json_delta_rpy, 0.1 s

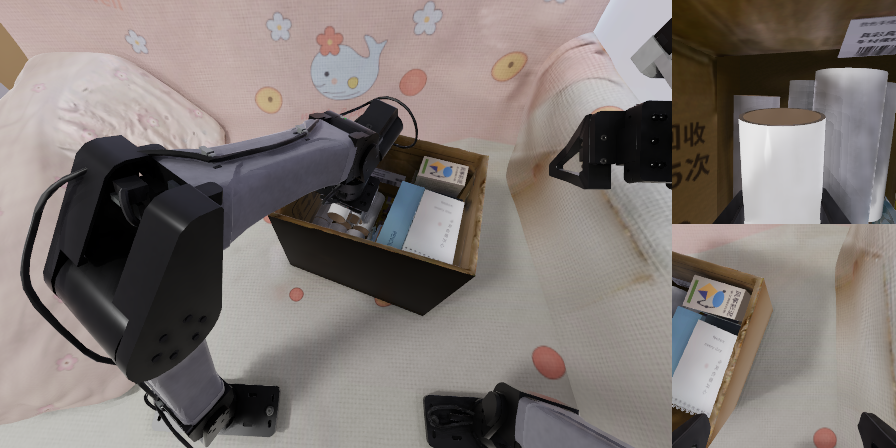R 270 -266 327, 49 0 -87, 0 -100 0, 92. L 383 22 94, 38 5 -92, -31 -94 -17, 38. Camera 50 19 565, 49 4 -87, 5 -100 -1

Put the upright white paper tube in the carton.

{"left": {"grip": 0.38}}
